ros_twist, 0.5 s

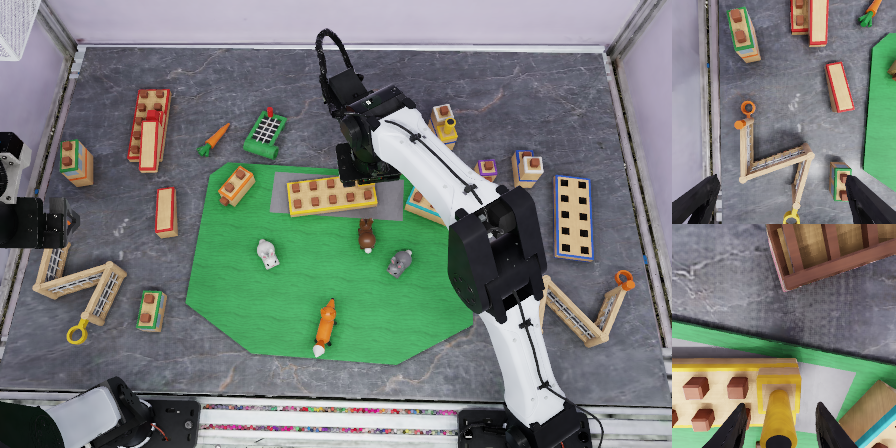R 421 -56 53, 15 1 -99, 16 -99 2, 48. L 266 416 196, 40 -1 -91, 1 -100 1, 92. Camera -1 -28 863, 38 3 -93, 3 -100 -2

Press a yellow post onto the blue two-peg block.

right_twist: {linear: {x: -0.001, y: 0.001, z: -0.001}, angular: {x: 0.00, y: 0.01, z: 0.00}}
right_gripper: {position: 0.048}
left_twist: {linear: {x: 0.000, y: 0.000, z: 0.000}, angular: {x: 0.00, y: 0.00, z: 0.00}}
left_gripper: {position: 0.092}
